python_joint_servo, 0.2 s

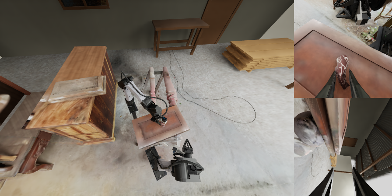R joints -29 107 18 72 -83 -113, 305 -287 838, 58 81 -3, -8 10 99, 41. L joints -64 87 55 -14 2 1, 180 -62 864, 28 -63 -72, -91 -41 0, 28. Camera -45 -250 1667, 23 51 -83, 91 -42 0
right.servo_j([-0.505, 1.876, 0.320, 1.254, -1.444, -1.979])
right.gripper.move(0.041)
left.servo_j([-1.111, 1.524, 0.952, -0.242, 0.033, 0.025])
left.gripper.move(0.028)

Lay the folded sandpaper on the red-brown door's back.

left.servo_j([-1.124, 1.542, 0.897, -0.191, 0.029, 0.026])
left.gripper.move(0.042)
